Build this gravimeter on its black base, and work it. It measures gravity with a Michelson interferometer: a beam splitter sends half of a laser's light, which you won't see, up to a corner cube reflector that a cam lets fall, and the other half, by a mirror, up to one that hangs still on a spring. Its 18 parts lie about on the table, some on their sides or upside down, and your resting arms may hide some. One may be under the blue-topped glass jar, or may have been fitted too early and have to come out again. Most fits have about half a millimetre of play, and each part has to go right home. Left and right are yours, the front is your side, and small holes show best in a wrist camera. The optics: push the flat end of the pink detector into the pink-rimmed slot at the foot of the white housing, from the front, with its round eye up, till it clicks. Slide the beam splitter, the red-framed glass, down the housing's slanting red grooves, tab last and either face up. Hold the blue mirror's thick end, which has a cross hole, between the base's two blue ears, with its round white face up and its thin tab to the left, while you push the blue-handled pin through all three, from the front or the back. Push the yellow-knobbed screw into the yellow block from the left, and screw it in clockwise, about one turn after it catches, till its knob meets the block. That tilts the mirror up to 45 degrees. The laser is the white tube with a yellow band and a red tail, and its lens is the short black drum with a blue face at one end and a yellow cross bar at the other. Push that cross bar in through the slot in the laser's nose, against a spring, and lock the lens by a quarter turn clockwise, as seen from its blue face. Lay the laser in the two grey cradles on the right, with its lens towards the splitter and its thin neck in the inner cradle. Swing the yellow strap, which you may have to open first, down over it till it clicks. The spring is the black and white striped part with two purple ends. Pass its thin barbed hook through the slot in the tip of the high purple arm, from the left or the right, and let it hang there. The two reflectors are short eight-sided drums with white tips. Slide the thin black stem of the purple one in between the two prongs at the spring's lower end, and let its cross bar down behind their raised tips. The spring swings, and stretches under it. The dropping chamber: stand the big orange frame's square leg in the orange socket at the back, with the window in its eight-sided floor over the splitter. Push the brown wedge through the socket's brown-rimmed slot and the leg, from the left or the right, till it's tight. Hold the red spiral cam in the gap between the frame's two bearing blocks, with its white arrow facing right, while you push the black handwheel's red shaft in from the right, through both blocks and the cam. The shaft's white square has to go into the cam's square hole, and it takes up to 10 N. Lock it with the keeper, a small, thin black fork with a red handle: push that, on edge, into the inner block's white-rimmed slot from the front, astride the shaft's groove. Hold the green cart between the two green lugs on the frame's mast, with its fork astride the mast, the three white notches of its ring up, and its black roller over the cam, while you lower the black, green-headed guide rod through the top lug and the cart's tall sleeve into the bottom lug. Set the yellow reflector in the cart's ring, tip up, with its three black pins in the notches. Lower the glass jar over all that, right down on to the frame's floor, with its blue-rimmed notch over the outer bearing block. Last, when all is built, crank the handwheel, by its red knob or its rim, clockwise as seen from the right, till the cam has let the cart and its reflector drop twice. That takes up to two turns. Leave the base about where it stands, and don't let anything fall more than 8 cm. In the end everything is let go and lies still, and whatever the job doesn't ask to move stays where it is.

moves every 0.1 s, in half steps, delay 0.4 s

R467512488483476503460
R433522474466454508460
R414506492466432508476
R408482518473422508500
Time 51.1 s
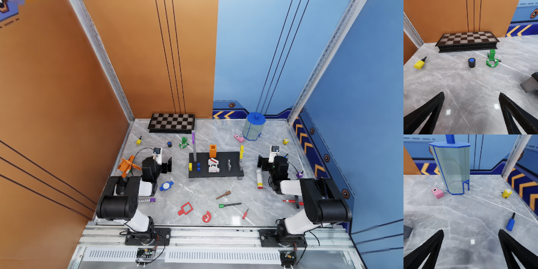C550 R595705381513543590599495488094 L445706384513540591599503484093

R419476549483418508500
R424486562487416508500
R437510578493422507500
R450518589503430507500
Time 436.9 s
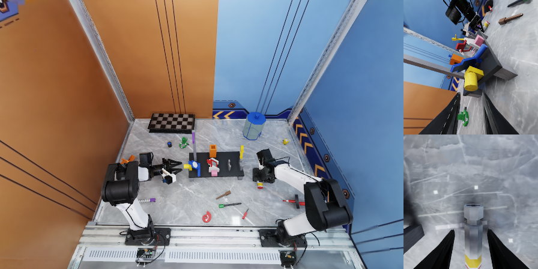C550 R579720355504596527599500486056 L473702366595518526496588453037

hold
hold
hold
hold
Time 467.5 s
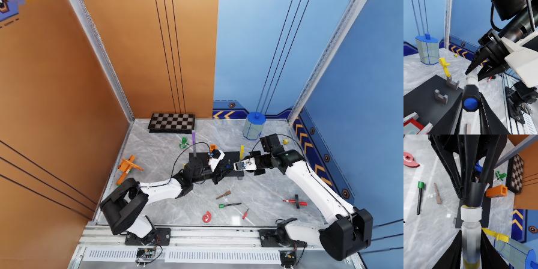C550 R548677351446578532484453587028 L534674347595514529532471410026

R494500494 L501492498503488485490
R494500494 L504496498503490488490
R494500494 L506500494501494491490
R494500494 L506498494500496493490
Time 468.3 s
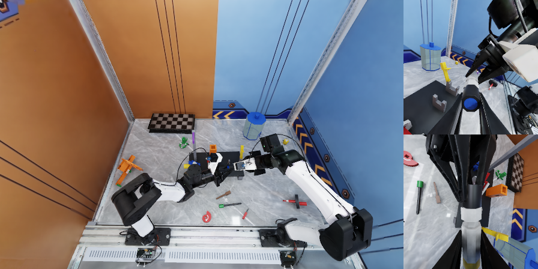C550 R548678352447578533485453587028 L535674347594501534533471410026

R491498492 L503496492
R491498492 L503496492
R491498492 L503496492
R483494489498494506490 L504500491
R477490487499490509490 L505504489498500496490
R472486484498488511490 L508508488497502498490
R466484482498486513490 L508510488
R461482479498484513490 L509512487494502501490
R461480479499484516490 L509512487
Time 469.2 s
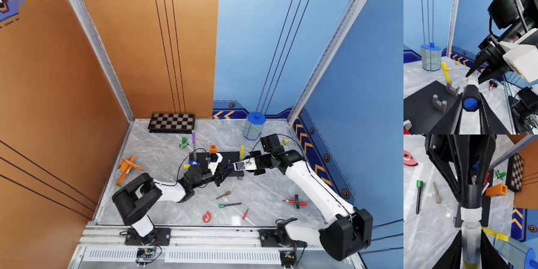C550 R548678352447578533485453587028 L535674347594501535534471410026

R457478478499482516490 L508516488498504503490
R454476476499480519490 L507518490501504506490
R454476476499480519490 L506518492513506509490
R454476476499480519490 L506518492525510512490
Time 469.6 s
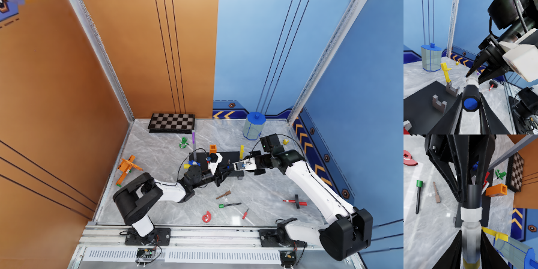C550 R548678352447578533485453587028 L535675347594500535534471410026

R454476476499480519490 L506518492536512515490
R454476476498480518490 L504520493541514518490
R456478473498482518490 L507520490530512516490
R459480472496482517490 L509522490522510515490
R460480470496482517490 L509524490511508512490
R461480472496482517490 L511522491505508511490
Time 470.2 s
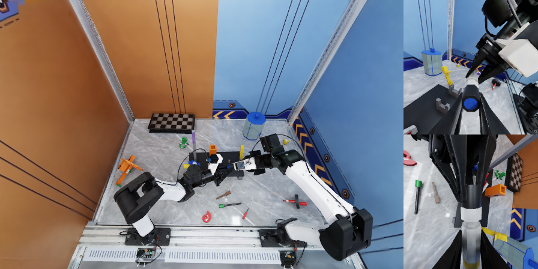C550 R548677352447578534485452586028 L535674348594498534533483407025

R460480473496482517490 L511522491502506508490
R460480473496482517490 L511522491500506507490
R460480473496482517490 L511522491498506506490
R460480473496482517490 L510522492497506508490
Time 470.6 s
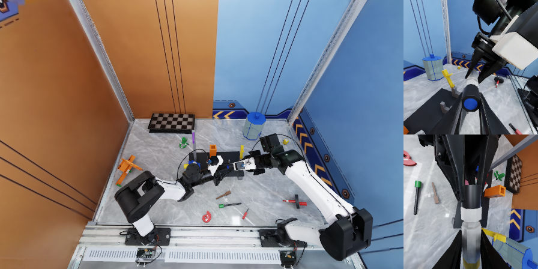C550 R547677352447578534484451586028 L535674348595498531531494405025

R459480475496482517490 L510520492497504508490
R459478475496482517490 L510520492497504508490
R459478475496482517490 L510520492496504507490
R467482478497486515490 L508518496520510513490
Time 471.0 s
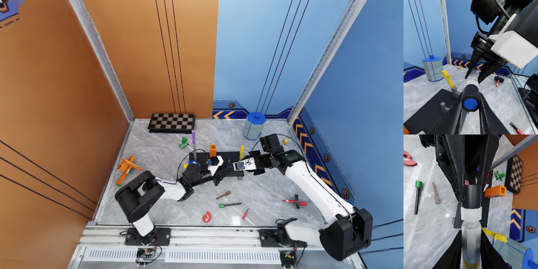C550 R547677352447578534484452586028 L535674348595498530530496405025

R473486482497488512490 L507514497545514519490
R477488484497490512490 L506512499554516520490
R478490485496492509490 L504510501574520526490
R483492486497492508490 L503508502591522530490
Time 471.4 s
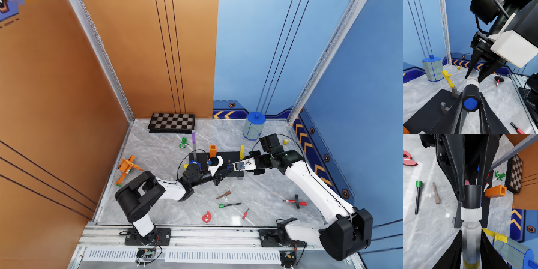C550 R548677352447578533484452586028 L535675347595498530530497405025

R483492486497492508490 L503508502606524536490
R483492486497492508490 L506510499612526537490
R488496485496494507490 L504510501611526536490
R490498486495494504490 L502508501606524536490
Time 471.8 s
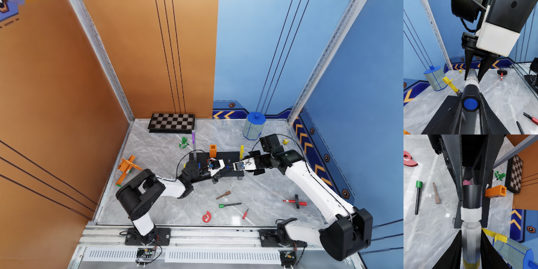C550 R547677352447578533484452586028 L534675348598498522521527406025

R488498485495494504490 L500508500592520531490
R487498484495492504490 L498506499580516528490
R491500484496494502490 L498506499564512524490
R495502487494494501490 L497506498550510519490
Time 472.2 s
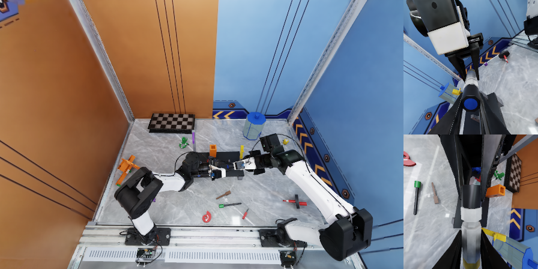C550 R548677353447577534485452586028 L535674349600505509502574433025

R495502487494494501490 L497506498530506513490
R493502486496494502490 L497506498516502508490
R493502486494494501490 L497506498510500507490
R494502484494494501490 L498508496508500506490
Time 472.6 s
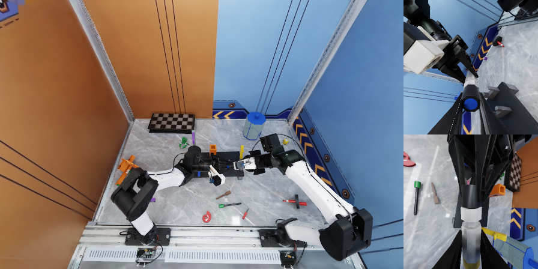C550 R548677353447577534486452587028 L535674350599513503488594467026

R494502484494494501490 L498506496508500506490
R494502484494494501490 L498508496508500506490
R494502484494494501490 L498506496508500506490
R495502487494494501490 L498506496508500506490
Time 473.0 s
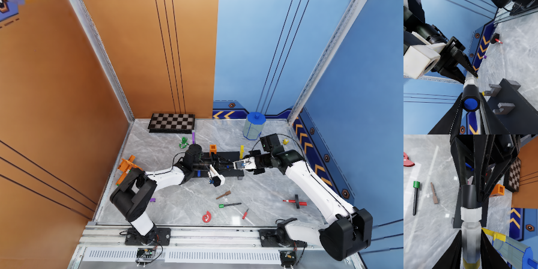C550 R548677353447577535486451586028 L534674350599515502486595473025

R495500487494494501490 L498508496508500506514
R495500487494494501490 L498508496508500506510
R495500487496494499490 L498506496507500504508
R510496509502506497490 L498502499
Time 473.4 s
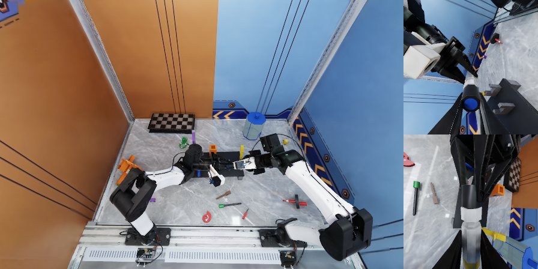C550 R548677353447577535486451586028 L534674350599516502485595474025

R519496522508512496490
R518494524509512494490 L498494499
R516494523509510494490 L498494499
R514494522508510496490 L499492497
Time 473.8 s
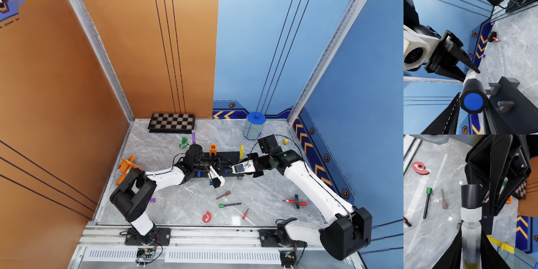C550 R544678348442577526480456588028 L534675350598518502483596479035

R510494517507508497490 L478490497
R505492513506506499490 L455490499
R503494507 L439496497482494502500
R502496504 L430506496466492504500
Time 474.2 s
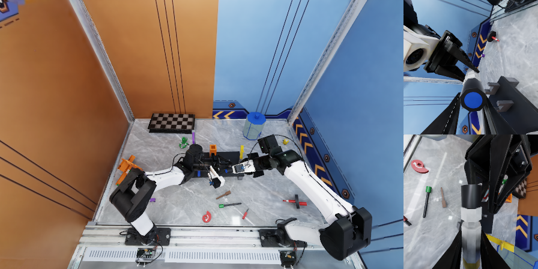C550 R545678349444578527481456588028 L534675350598518503483596479035

L430520496443482505500
L429532498428476507500
R498470506508494506490 L417538505420464508500
R499442516518492510490 L406538514417454509500
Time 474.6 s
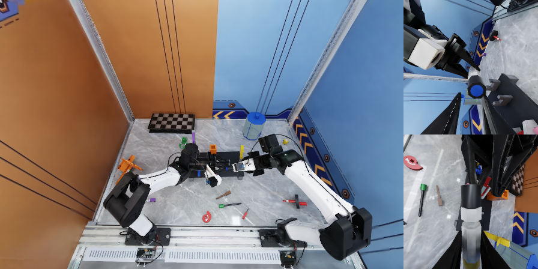C550 R546678351445578531483454587028 L529672350598518505484596476035

R514404555543514505490 L396536522420446511500
R528384584563536499490 L392536524423442511500
R527408586570556504490 L388542526427438511500
R522434585568570510490 L385548524429436512500
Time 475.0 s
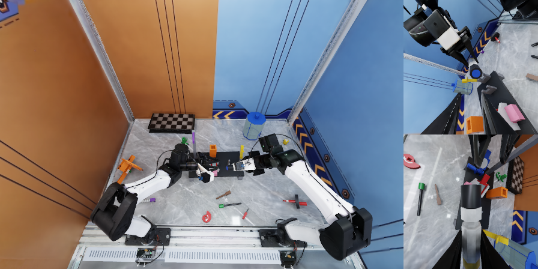C550 R547676352446577533484452586028 L518671351597521513488585448035

R492528558538554511490 L382552524432434512500
R473598540513536509490 L382550524436432512500
R470628530495520504490 L380540528442432511500
R470628523487508498490 L382528529446432509500
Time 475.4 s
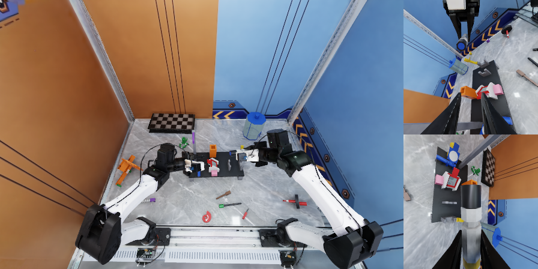C550 R551662362454563562498429570028 L501669355589530533506566425035

R479596520491504499490 L381524533449432507500
R485576514497502501490 L382524532452432506500
R489562509 L387524532456436504500
R488558507 L393522534460440502500
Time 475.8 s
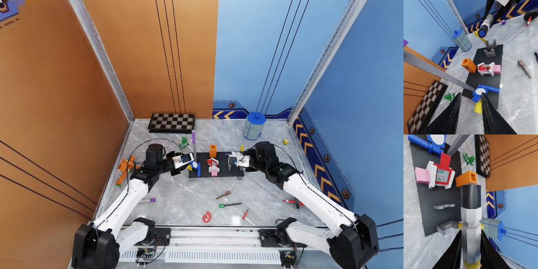C550 R547677365464561570509427568028 L484672359573546551531545416035

R488540507 L410522536468450500500
R488524504 L425522536474460499500
R488510504 L453520524481474499500
R489510502 L471516514488486499500
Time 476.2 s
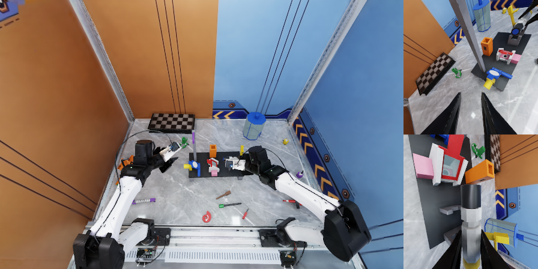C550 R547690366466565568509430571028 L466671365552558563558531424035

R491514499 L487514505493492500500
R494516498 L489512505496496499500
R495516497 L490510508
R499512497 L493510507
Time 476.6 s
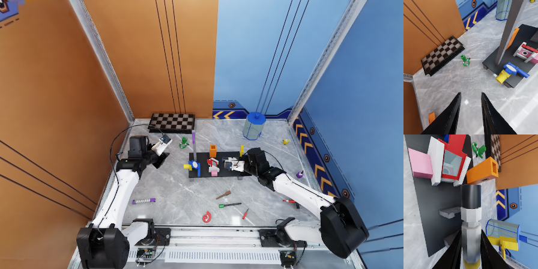C550 R546692367465563569510429570028 L456672369539565565571523434035

R498504499 L494510506
L497508505
L498504503
hold
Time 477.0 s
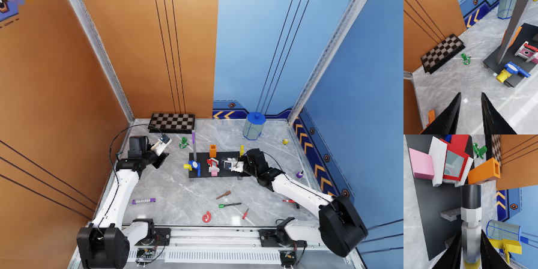C550 R545694367465563569510429570028 L455673369538566565573522435035

hold
hold
hold
hold
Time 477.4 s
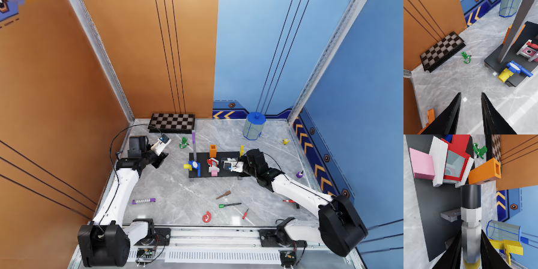C550 R545694367465563569510429570028 L455674370538567564573521435035

R502506501497500501490
R501512503496498502490
R501516503
R503514502
R500512500
R500500500500500500490
hold
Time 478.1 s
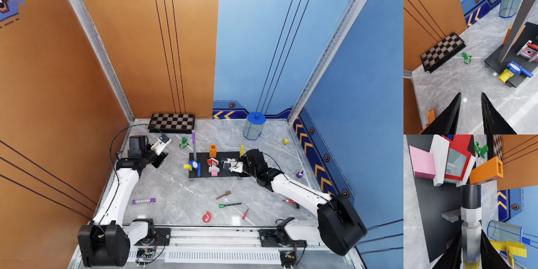C550 R545695367465564569509430570028 L455674370538566565573521435035

hold
hold
R503494502
R503486502
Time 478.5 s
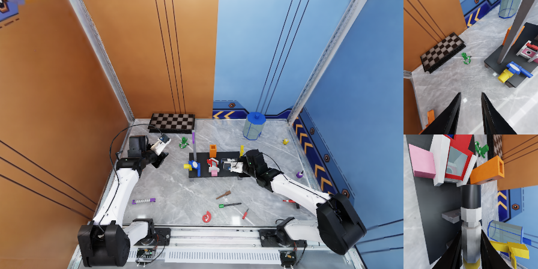C550 R545695367465564569509429570028 L455674370538566565573521435035

R502480501499500502490
R501474503499498504490
R499476502
R497476501
R497476501
R497476501
R497476501
R497478501
